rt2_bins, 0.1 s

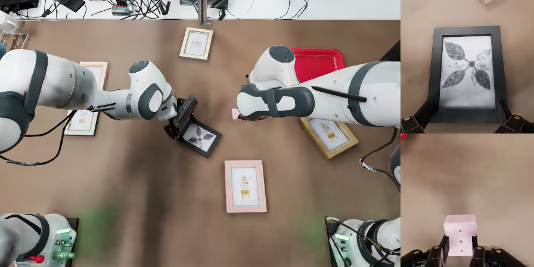R 452 -145 76, -1 19 -98, -100 -10 -1, 35. L 400 60 20, -22 -38 -90, -87 49 1, 89. Camera 10 -22 973, 36 3 -93, 2 -100 -3

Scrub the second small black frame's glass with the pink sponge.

0 117 149 128 131 128 108 254 128 128 128 128 128 128 0
